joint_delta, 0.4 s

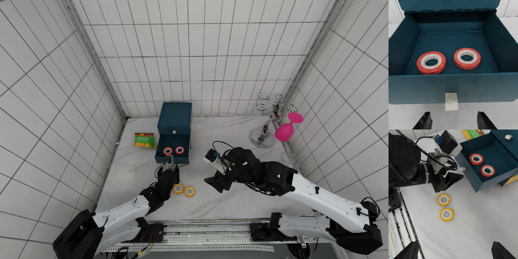R joints 60 68 73 -47 0 0, 168 -10 286, 37 65 -66, 87 -50 0, 78. L joints -43 60 18 13 -35 -17, 280 174 121, 91 -6 -41, -7 -100 -1, 48. Camera -107 55 875, 64 0 -76, -1 -100 -1

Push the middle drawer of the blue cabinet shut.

R500500500500500500501 L631733597695619577499
